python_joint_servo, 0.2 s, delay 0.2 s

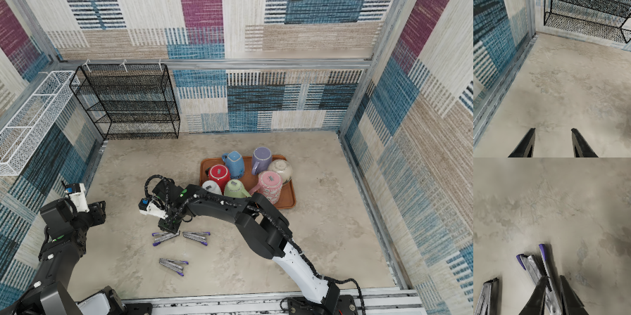R joints 57 134 108 -36 -16 -15, 264 194 49, 0 54 -84, 97 -21 -14, 15. L joints 29 62 28 0 19 5, 312 411 127, 83 8 -55, 18 -98 12, 40. Camera -123 -58 883, 64 -1 -77, -3 -100 -2
right.servo_j([0.994, 2.337, 1.891, -0.628, -0.288, -0.254])
right.gripper.move(0.015)
left.servo_j([0.502, 1.090, 0.483, 0.000, 0.336, 0.080])
left.gripper.move(0.040)

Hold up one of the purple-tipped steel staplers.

right.servo_j([1.023, 2.414, 2.059, -0.775, -0.256, -0.443])
right.gripper.move(0.016)
left.servo_j([0.511, 1.114, 0.482, 0.045, 0.317, 0.128])
